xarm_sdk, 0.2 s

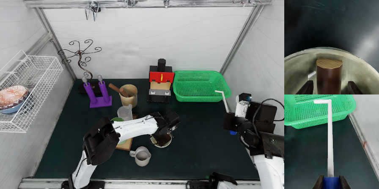R 243 -361 262, 73 -18 -66, -24 -97 0, 22. L 237 -82 38, 12 -16 -98, -83 -56 -1, 48. Camera -78 14 792, 65 1 -76, 1 -100 -1
right.set_servo_cartesian([242.5, -361.2, 261.9, 179.9, -48.6, -13.6])
right.set_gripper_position(198)
left.set_servo_cartesian([236.6, -81.7, 38.5, -179.3, -11.3, -56.4])
left.set_gripper_position(437)

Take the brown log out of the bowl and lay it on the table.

right.set_servo_cartesian([242.6, -361.3, 261.9, 179.9, -48.5, -13.7])
right.set_gripper_position(0)
left.set_servo_cartesian([236.1, -80.3, 32.8, -179.9, -11.1, -56.7])
left.set_gripper_position(428)
